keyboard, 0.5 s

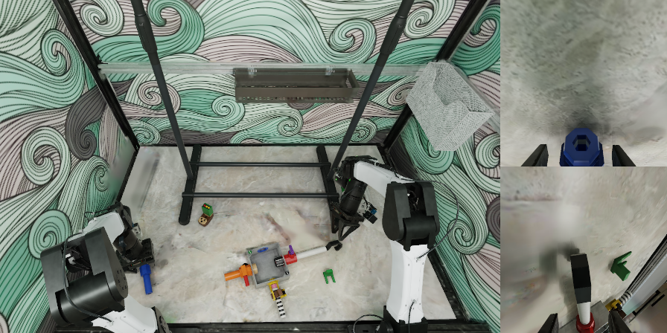R 300 780 348, -24 78 -57, 20 -54 -82, 36. L -332 820 249, 7 99 -16, 92 0 38, 48. Camera 844, 1 78 63, 100 -1 0

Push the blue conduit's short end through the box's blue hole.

L> a1 r1 s1 x48
